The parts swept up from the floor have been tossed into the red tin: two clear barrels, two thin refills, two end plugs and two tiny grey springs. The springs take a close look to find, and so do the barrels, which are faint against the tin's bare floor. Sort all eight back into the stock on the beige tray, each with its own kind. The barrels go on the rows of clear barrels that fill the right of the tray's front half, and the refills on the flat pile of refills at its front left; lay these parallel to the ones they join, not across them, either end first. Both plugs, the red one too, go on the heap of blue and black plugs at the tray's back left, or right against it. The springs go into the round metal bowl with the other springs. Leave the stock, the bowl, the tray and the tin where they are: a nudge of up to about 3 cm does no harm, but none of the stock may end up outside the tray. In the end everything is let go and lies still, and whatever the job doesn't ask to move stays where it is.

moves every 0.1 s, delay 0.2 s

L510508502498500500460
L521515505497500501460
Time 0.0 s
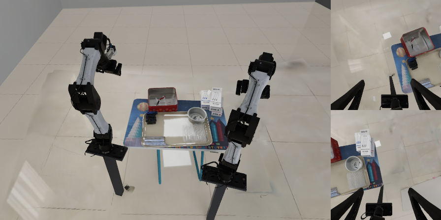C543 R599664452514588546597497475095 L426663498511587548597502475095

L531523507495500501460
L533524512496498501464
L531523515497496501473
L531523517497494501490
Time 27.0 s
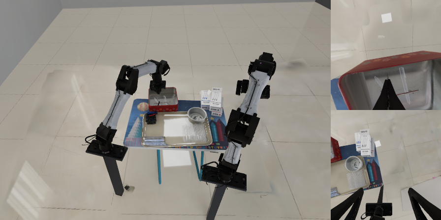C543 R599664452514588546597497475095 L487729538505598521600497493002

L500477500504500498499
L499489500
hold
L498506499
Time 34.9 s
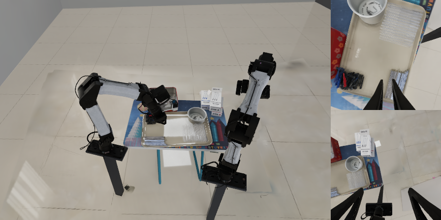C543 R599664452514588546597497475095 L497714457538592512534499406020

L488499537499481503500
L488499539500480502500
L490498540500480502500
L491499538500481502500
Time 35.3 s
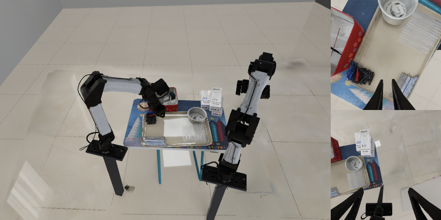C543 R599664452514588546597497475095 L494713469533593517550498414020

L490500541500480502500
L489500541499479502500
L490500537499480502500
L489500540500479502500
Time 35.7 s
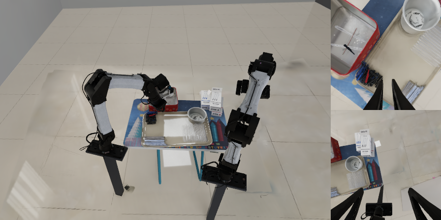C543 R599664452514588546597497475095 L494713480530593521564497424020

L489500540499479502500
L488501537499480502500
L488503540500479502500
L487505540499478502500
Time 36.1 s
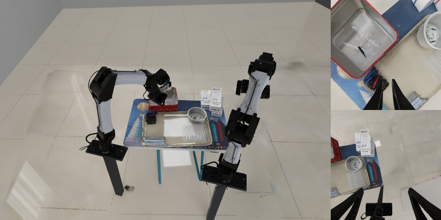C543 R599664452514588546597497475095 L493713493526593526577496437020

L488504536499480503500
L487508538499479503500
L486511538499478503500
L487512534499480502500
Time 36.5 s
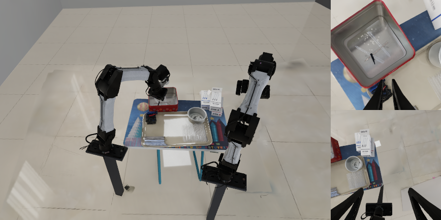C543 R599664452514588546597497475095 L493714505521593529587495452020

L486517531499480502500
L487519525500482502500
L490518523501483502500
L491516522501485502500
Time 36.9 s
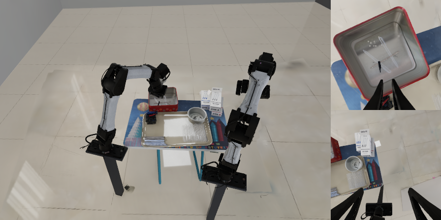C543 R599664452514588546597497475095 L491719514516594530594495467020

L493509519502487501500
L493507515502490501500
L493507511502492502500
L493509510502494502500
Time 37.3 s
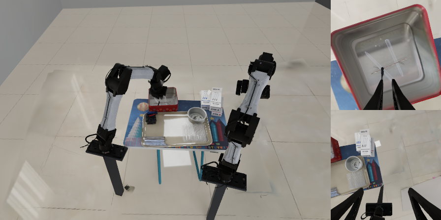C543 R599664452514588546597497475095 L490724518512595530597495478020

L493511510501494503500
L492511509501495503500
L492511509501495503500
L492509509501495503500
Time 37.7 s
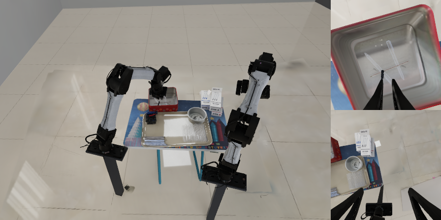C543 R599664452514588546597497475095 L491726519511595530598495480020

L492506508501495503500
L492504507501495503500
L491501507502496502500
L491500506502496502500
